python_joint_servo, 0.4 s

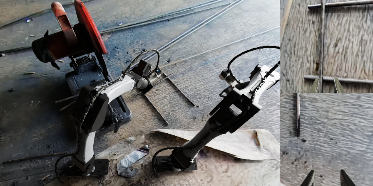R joints -52 120 109 -77 -26 -84, 308 -491 128, 36 24 -90, 53 -85 -2, 38. L joints -36 117 88 -28 4 22, 406 -104 77, 39 -37 -84, -83 -54 -14, 22. Camera -101 -32 842, 52 -3 -86, -5 -100 0
right.servo_j([-0.915, 2.099, 1.905, -1.352, -0.447, -1.461])
right.gripper.move(0.038)
left.servo_j([-0.631, 2.049, 1.534, -0.493, 0.069, 0.381])
left.gripper.move(0.022)

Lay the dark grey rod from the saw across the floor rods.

left.servo_j([-0.639, 1.761, 1.298, -0.542, -0.019, 0.387])
left.gripper.move(0.023)
